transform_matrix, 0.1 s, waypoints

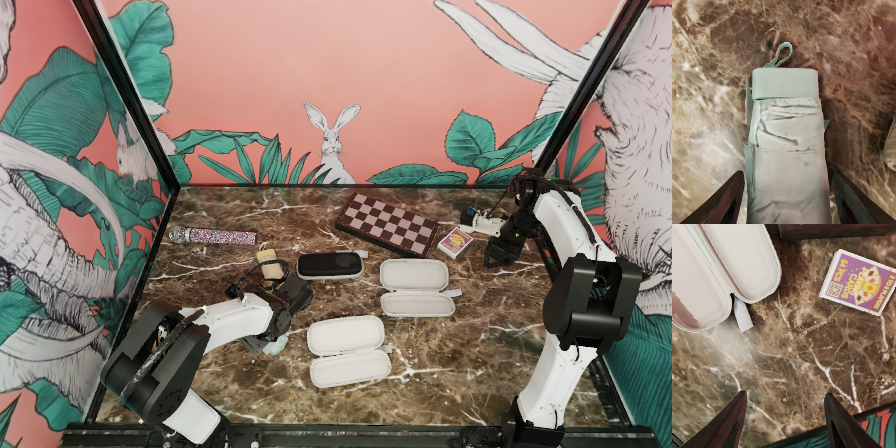R 390 -323 137, 8 14 -99, 86 -50 0, 60. L 250 243 27, 32 38 -87, 78 -63 1, 68. Camera -133 55 895, 63 0 -78, 1 -100 0
right matrix: 0.497 0.864 0.085 0.390 0.853 -0.504 0.136 -0.323 0.160 0.005 -0.987 0.137; gripper: 0.060
left matrix: 0.541 0.778 0.319 0.250 0.678 -0.628 0.382 0.243 0.498 0.009 -0.867 0.027; gripper: 0.068

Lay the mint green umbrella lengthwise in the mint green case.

right matrix: 0.489 0.868 0.084 0.389 0.857 -0.497 0.140 -0.323 0.163 0.003 -0.987 0.138
left matrix: 0.537 0.783 0.313 0.251 0.682 -0.622 0.385 0.244 0.496 0.007 -0.868 0.027; gripper: 0.069
